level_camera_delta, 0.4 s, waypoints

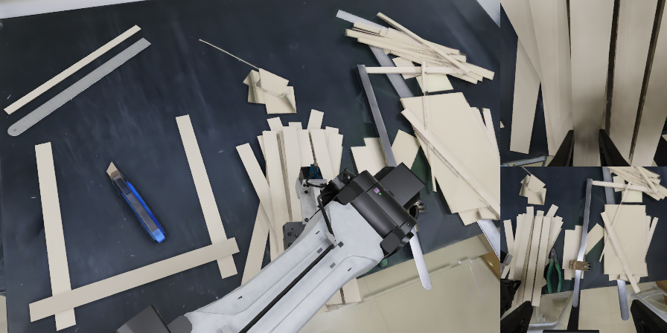R 369 295 215, -10 89 45, 98 0 22, 95. L 152 553 125, -1 100 9, 100 0 7, 26. Camera 599, 10 89 44, 99 -11 0

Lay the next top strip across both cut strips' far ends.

R500500500 L337473563500558499494
